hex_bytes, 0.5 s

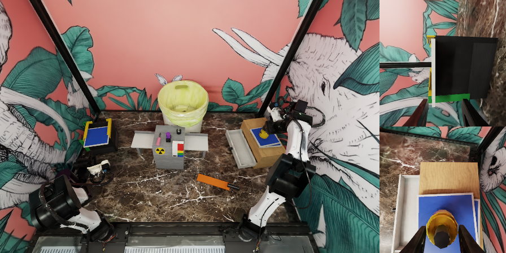R 422 679 559, -11 82 56, 98 1 19, 42. L -472 776 437, -2 13 99, 5 99 -13, 43. Camera 904, 2 77 63, 100 -3 0

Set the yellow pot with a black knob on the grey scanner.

8008008008008008008E57BA8638958478BC7D88DD
